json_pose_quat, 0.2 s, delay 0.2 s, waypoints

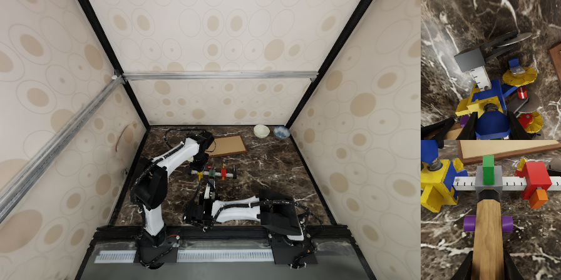R 194 61 57, 79 -6 -61, -9 -100 -2, 28. L 308 117 113, 2 1 -100, 91 -42 1, 34. Camera -55 64 799, 63 -1 -77, -1 -100 0
{"right": {"position": [0.194, 0.061, 0.057], "rotation": [0.012, 0.896, -0.047, 0.441], "gripper": 0.028}, "left": {"position": [0.308, 0.117, 0.113], "rotation": [0.002, 0.841, 0.540, 0.011], "gripper": 0.034}}

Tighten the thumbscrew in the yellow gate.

{"right": {"position": [0.193, 0.061, 0.056], "rotation": [0.012, 0.896, -0.046, 0.441], "gripper": 0.000}, "left": {"position": [0.308, 0.117, 0.111], "rotation": [-0.001, 0.908, 0.418, 0.011], "gripper": 0.030}}
